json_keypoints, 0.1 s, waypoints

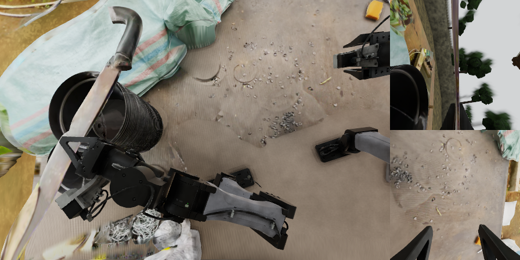R 240 -212 297, 44 30 -85, 90 -20 39, 61. L 209 469 555, 69 72 12, -2 -14 99, 4. Camera 75 188 944, 19 10 -98, -31 -94 -16
{"right": {"points": [187.6, -247.8, 398.4, 204.0, -203.3, 280.9, 276.9, -219.8, 313.0]}, "left": {"points": [127.1, 383.2, 541.1, 209.1, 467.7, 567.1, 209.6, 471.1, 542.9]}}

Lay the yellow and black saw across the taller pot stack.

{"right": {"points": [188.6, -247.3, 399.4, 203.8, -202.7, 281.6, 277.8, -218.6, 313.8]}, "left": {"points": [123.5, 412.3, 535.7, 195.1, 507.7, 552.1, 196.2, 508.2, 532.2]}}
